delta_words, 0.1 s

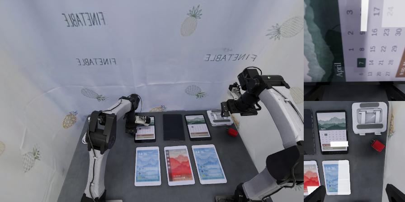R 367 564 415, 0 98 22, 100 0 3, 91. L -146 798 495, 0 100 0, 2 0 -100, 92. Camera 812, -2 74 67, 100 3 0

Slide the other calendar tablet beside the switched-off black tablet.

R open 1 L right 6 away 1 tipleft 1 open 1
